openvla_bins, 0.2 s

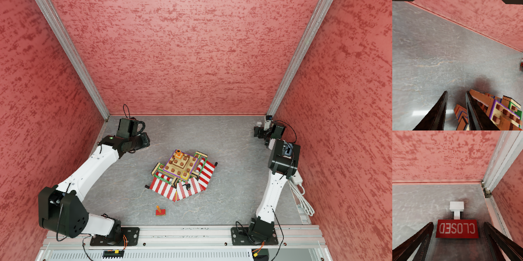R 430 -16 1138, -4 -40 92, 100 -1 4, 89. L -251 52 858, 15 0 99, 94 -30 -14, 32. Camera 893, 1 -63 -77

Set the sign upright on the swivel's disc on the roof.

127 127 131 128 128 128 247 127 127 127 129 128 127 89
